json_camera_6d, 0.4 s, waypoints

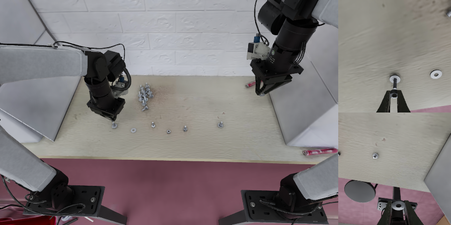R 261 -62 488, 3 60 80, 98 -18 10, 19. L -200 18 616, -3 58 81, 93 31 -19, 11. Camera 556, -2 -59 -81
{"right": {"position": [0.261, -0.062, 0.488], "rotation": [-0.202, -0.780, 0.592, 0.979, -0.177, 0.102], "gripper": 0.019}, "left": {"position": [-0.200, 0.018, 0.616], "rotation": [0.360, -0.752, 0.552, 0.933, 0.306, -0.191], "gripper": 0.011}}

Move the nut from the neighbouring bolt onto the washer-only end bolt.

{"right": {"position": [0.261, -0.062, 0.488], "rotation": [-0.202, -0.780, 0.593, 0.979, -0.177, 0.101], "gripper": 0.014}, "left": {"position": [-0.201, 0.025, 0.618], "rotation": [0.358, -0.743, 0.566, 0.933, 0.304, -0.192], "gripper": 0.007}}
